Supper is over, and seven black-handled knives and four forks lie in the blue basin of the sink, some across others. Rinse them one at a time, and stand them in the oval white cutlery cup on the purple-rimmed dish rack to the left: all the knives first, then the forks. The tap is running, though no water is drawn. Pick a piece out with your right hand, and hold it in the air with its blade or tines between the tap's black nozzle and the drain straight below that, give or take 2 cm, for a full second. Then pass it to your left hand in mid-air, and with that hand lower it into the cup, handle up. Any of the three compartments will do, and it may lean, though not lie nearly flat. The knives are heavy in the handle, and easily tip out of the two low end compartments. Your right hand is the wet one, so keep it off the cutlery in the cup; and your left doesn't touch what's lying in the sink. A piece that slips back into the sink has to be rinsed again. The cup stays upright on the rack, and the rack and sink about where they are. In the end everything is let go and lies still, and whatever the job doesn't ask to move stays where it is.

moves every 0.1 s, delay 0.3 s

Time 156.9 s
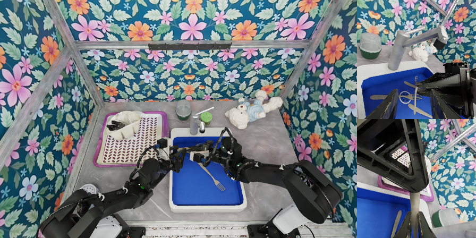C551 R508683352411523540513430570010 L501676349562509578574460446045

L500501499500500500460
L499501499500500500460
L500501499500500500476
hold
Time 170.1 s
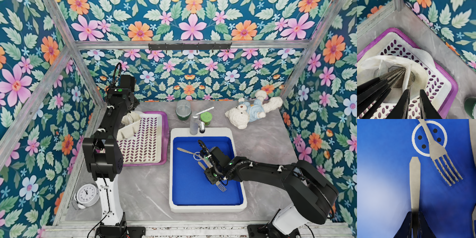C551 R534719338478592531580500559009 L432676407472581551572483567016

R476451517524482511491
R475458518526480511491 L501497498
R475463518527479511491 L502493496
R474464518528479512491 L506483490501501500500
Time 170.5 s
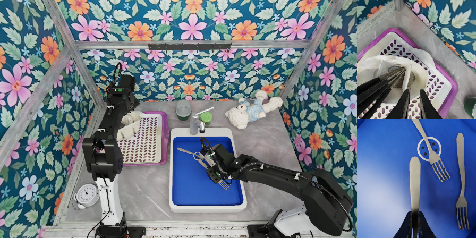C551 R533708338472589536576498565009 L432676407472581551572483567016

R471461520529478514491 L509474484
R470459521529480515491 L517472473505506499500
R471458522528481515491 L523466463509509498500
R473458521526484514491 L526465462512511498500
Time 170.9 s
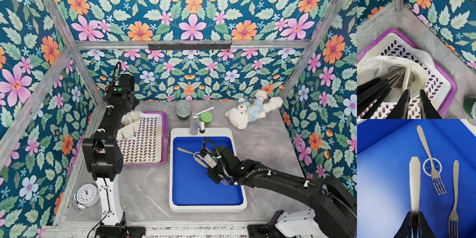C551 R530705339460580544563489577009 L432675407472581551572483567016

R475457521525484514491 L529465468517513497500
R476457520525484514491 L530473472518514497500
R478458519524485514491 L530483472516514497500
R478460518525485514491 L532483474518515497500
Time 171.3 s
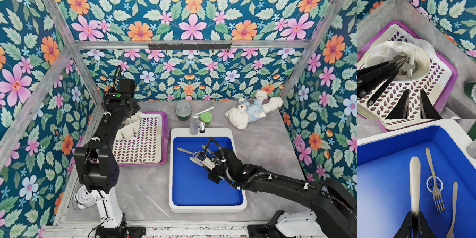C551 R525702341447570548550480584009 L437670395477581554577481561016

R478461518525484514491 L532482474520516496500
R479463518524485513491 L530482474519515496500
R479462518524485513491 L532481474520516495530
R479461517525484513491 L534481474521517495530
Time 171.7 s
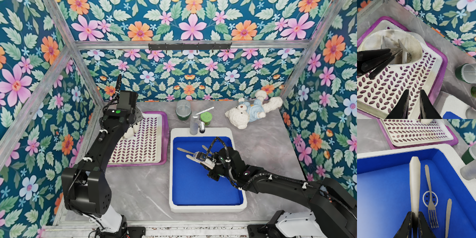C551 R522699343436559550541471587009 L444669384486575565583473548016

R480462515525485513491 L532486475519516496516
R481462515525484513491 L532486475519516496500
R481462514526483513491 L534486475520517495500
R482461514525485513491 L531488476518515495500
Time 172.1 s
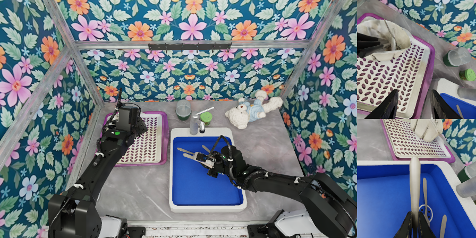C551 R518697346427548548532462587009 L453669373499566576588465531045

R482460514526484513491 L532489475519516495500
R481459513527483513491 L534489474520516495500
R484459514526485513491 L531491476518515495500
R484457514526486513491 L532490476519516495500
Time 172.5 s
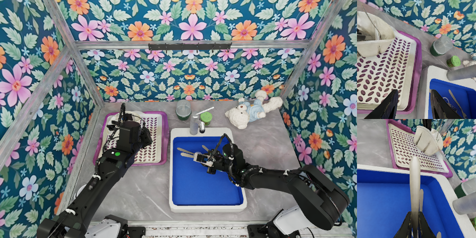C551 R515695348417537542522452585009 L462669363514554583591459511046

R483453514527486513491 L533490476520516494500
R485455514525488512491 L530492478518515495500
R488459512522490511491 L532492477519515494500
R491463510519492510491 L533490477521516494500
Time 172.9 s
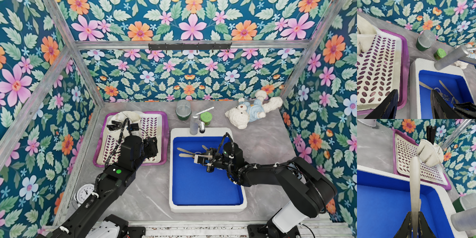C551 R512694350410527535515444581009 L471672355529542586590457491046

R493466509517494509491 L530491478519514494500
R494467509515496508491 L531490479519515493500
R495469510514497507491 L534488479521515492500
R496470510513498506491 L530488481519514493500
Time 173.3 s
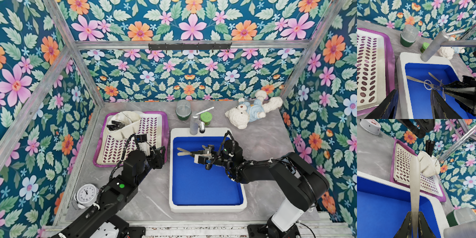C551 R510692350407520530511437577009 L480676347543532584586457472046

R496471511512499506491 L530489490517512493500
R497473510511499506491 L528484500515509493500
R497476509510499505491 L528484503514508492500
R498484505507500504491 L521481499512506493500
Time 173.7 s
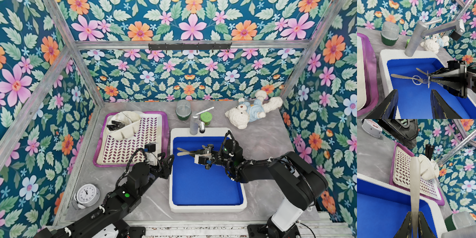C551 R509690351406518529511435575009 L489679342555522581580459457046

R499492502504500502491 L515477501511504492500
R500498500 L511475503510503492500
L510481506508502494500
R500502500 L510482506507502495500
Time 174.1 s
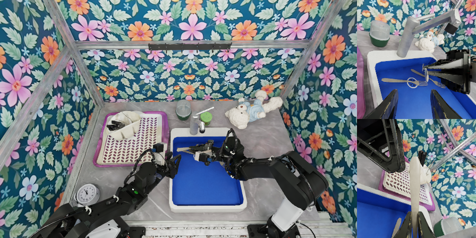C551 R508684353405511530514430570009 L496681344559518579578461451046

R500503500 L510479505507502494500
R500503500 L509480504507502494500
R500502500 L508482504506502495500
L507483504506502495500
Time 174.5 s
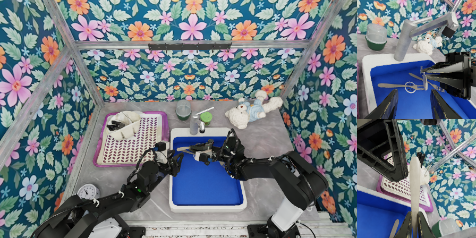C551 R508683353405510530514429569009 L498680347559516579577461450046

L506482502506503495500
L504483501506502495500
L503483499505502496500
L503483499505502496500
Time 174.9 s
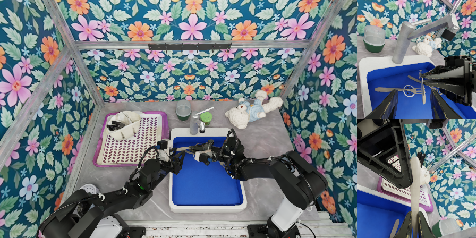C551 R508683353405510530514429569009 L500680349560515579576461449046

L502484498505502496500
L501486498505501496500
L501487498504501497500
L500490498503501498500
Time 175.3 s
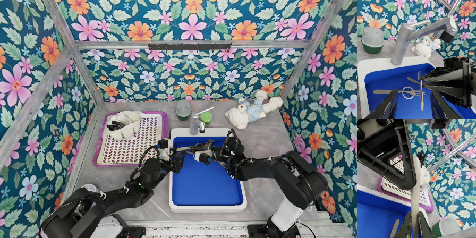C551 R508683353405510530514429569009 L501679349561513578576461448046

L500493498
L500496499
hold
hold
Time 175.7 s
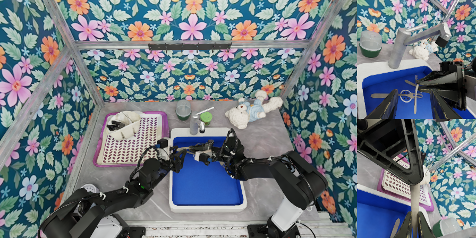C551 R508684353405511530514429569009 L501676349562510578574460446046

L499502500
L499502500
L499502500
hold
L500502500
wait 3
L500502500499500500460
L500502500499500500460
L500502500499500500475
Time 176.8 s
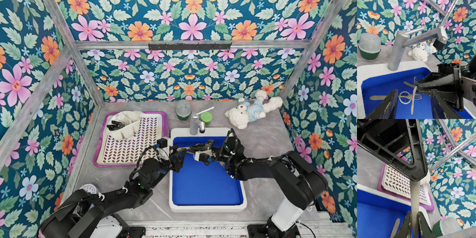C551 R508684353405511530514429569009 L501675349562508578574460445046

hold
hold
hold
hold
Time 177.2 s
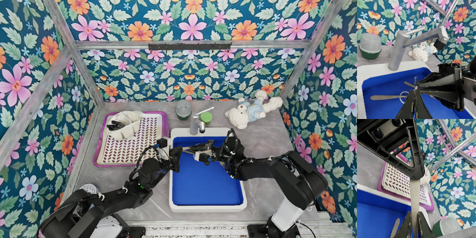C551 R508684353405511530514429569009 L501675349562508578574460446003

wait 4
R500500500500500500519
R500500500500500500519
R500500500500500500515
hold
hold
hold
R506499498
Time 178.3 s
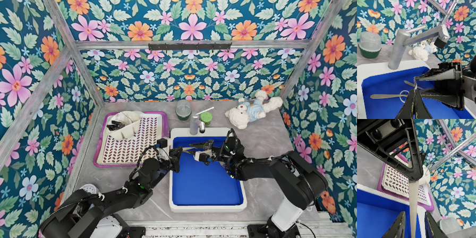C551 R508684353405511530514429569027 L501676349562509578574460446002

R512498496
R525501491497502500500 L495495499
R536506487494503499500 L491492497
R528508488494502499500 L491492497
R523514491489503498500 L481484497500498500498
R520522492484506497500 L473481498498497501498
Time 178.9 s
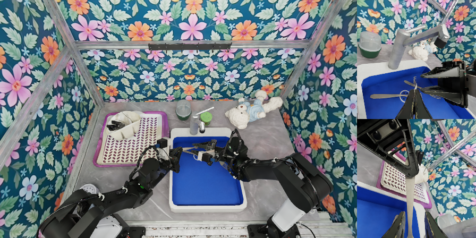C551 R513683353406511533516429569027 L501676349562509578574460446002

R517524492484506497500 L475483498497497502498
R517524494483507497500 L476481503495495503498
R515524497483508497500 L478481509491493505498
R517526498482510496500 L473477514489490505498
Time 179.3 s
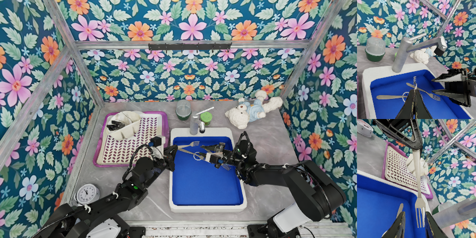C551 R521685350408514537519434573027 L494670348560507580575460447002

R513521498486508497500 L479482509492492503498
R513522498486508497500 L478486510490490504498
R514524498484509496500 L476489513487488505498
R515526498483510496500 L472480517488486505498
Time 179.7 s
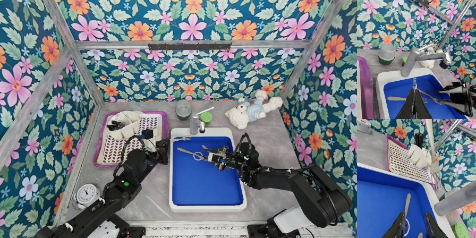C551 R525690350412522542524445580027 L486659352553512584580459456002

R516527498482511496500 L469474520489484504498
R517529498481512496500 L468479520487483505498
R516528498482511496500 L470486518486484505498
R516526498481511495500 L470485518486483505498
